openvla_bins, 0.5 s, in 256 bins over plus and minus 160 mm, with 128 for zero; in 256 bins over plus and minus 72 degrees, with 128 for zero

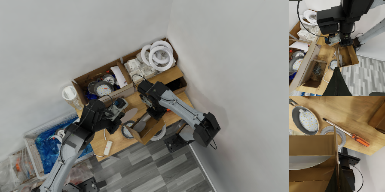R 70 95 1150, 6 49 87, 70 -64 32, 2. L -92 81 975, 62 -16 77, 62 70 -35, 1. Camera 1278, -1 -29 -96

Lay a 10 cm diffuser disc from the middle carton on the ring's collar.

137 126 138 150 125 152 0 111 137 124 159 127 147 0
